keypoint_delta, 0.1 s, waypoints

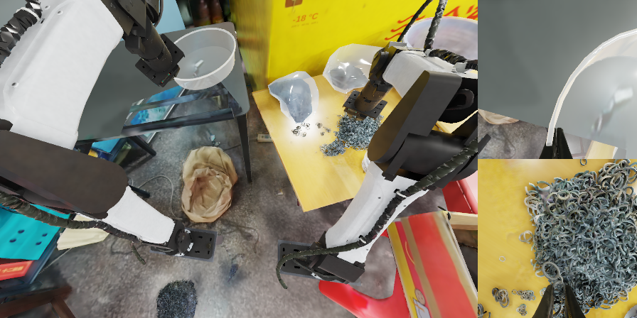R 368 484 390, 18 97 19, 76 -1 -65, 13. L -225 270 417, -19 83 53, 70 -27 67, 3. Camera 548, -10 89 45, 99 11 0

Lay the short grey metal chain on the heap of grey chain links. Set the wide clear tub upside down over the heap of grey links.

R515494508503499500497500506 L500500499498500499504497505
